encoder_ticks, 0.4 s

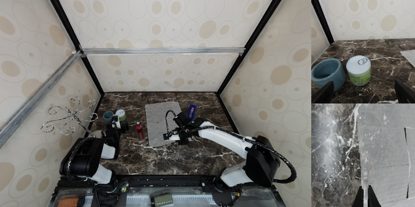R joints 40 90 62 -49 -9 -57, 227 -77 87, 6 27 -96, 99 11 10, 8. L joints -3 92 12 70 -6 3, 365 310 106, 98 7 -18, 6 -100 -7, 95. Camera -57 62 796, 64 -1 -77, -1 -100 1
2501,3076,2759,1486,1945,1404,8,2013,3096,2180,2846,1979,2086,95

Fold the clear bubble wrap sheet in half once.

2470,3121,3061,1296,1982,1351,0,2013,3096,2180,2846,1979,2086,95
